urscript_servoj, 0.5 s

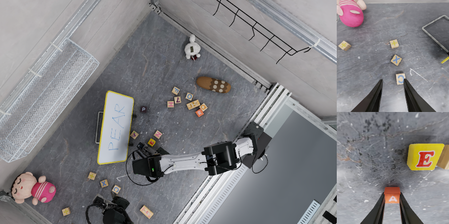R joints 48 125 93 -58 0 47, 277 2 19, 0 0 -100, 0 -100 0, 28. L joints -10 78 37 -8 -7 -7, 348 261 81, 66 0 -76, 0 -100 0, 44. Camera 321 -123 1210, 5 -6 -100, -80 -60 0
servoj([0.8306, 2.1767, 1.6317, -1.0200, 0.0042, 0.8277]) # right
rq_move(177) # right
servoj([-0.1746, 1.3673, 0.6504, -0.1390, -0.1203, -0.1269]) # left
rq_move(134) # left

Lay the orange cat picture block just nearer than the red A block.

servoj([0.8294, 2.1120, 1.6148, -1.0152, 0.0014, 0.8232]) # right
rq_move(131) # right
